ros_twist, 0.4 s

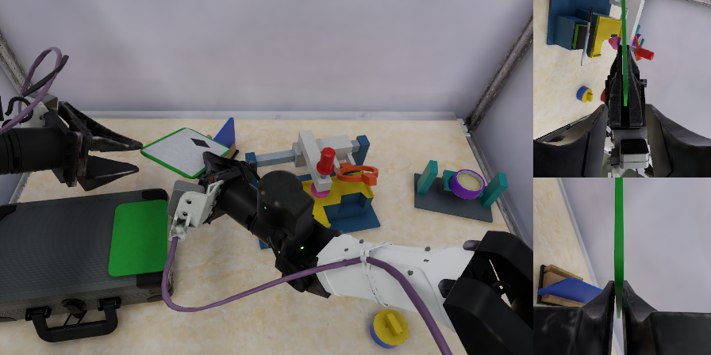R 408 92 242, 64 76 3, 37 -34 87, 4. L 369 196 300, 55 -68 -49, 37 -33 87, 35. Camera 8 5 719, 61 -2 -79, -1 -100 2

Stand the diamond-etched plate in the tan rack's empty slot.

right_twist: {linear: {x: -0.001, y: 0.002, z: -0.001}, angular: {x: 0.00, y: 0.00, z: -0.01}}
right_gripper: {position: 0.000}
left_twist: {linear: {x: 0.003, y: -0.005, z: -0.004}, angular: {x: 0.00, y: 0.00, z: 0.00}}
left_gripper: {position: 0.034}
